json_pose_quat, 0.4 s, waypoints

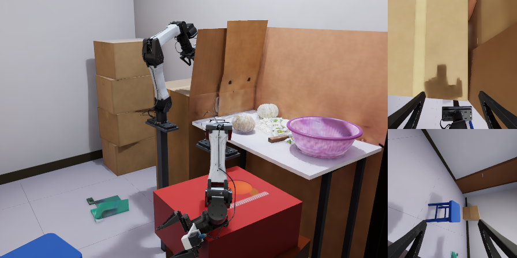R -510 -568 -62, -88 34 -33, -12 50 86, 95. L 270 273 314, 47 -2 -88, 1 -100 2, 95. Camera -991 -1301 598, 59 74 -32, 78 -62 0
{"right": {"position": [-0.510, -0.568, -0.062], "rotation": [0.422, 0.305, -0.755, -0.399], "gripper": 0.095}, "left": {"position": [0.270, 0.273, 0.314], "rotation": [0.010, 0.970, 0.005, 0.243], "gripper": 0.095}}

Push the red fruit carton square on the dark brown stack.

{"right": {"position": [-0.467, -0.592, -0.080], "rotation": [0.392, 0.359, -0.749, -0.395]}}
